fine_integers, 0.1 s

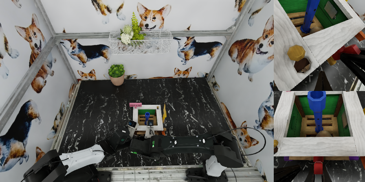R 190 -2 114, 72 0 -70, -4 -100 -4, 11. L 188 49 86, 42 -68 -59, -58 -71 40, 0. Camera -130 61 891, 64 -1 -76, -3 -100 -1
19044,-219,11367,-28712,894,-12165,1138,18827,4905,8557,22813,-5763,8540,0

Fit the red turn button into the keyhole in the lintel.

18859,-411,11369,-28890,680,-12213,0,18824,4907,8552,22815,-5764,8539,0
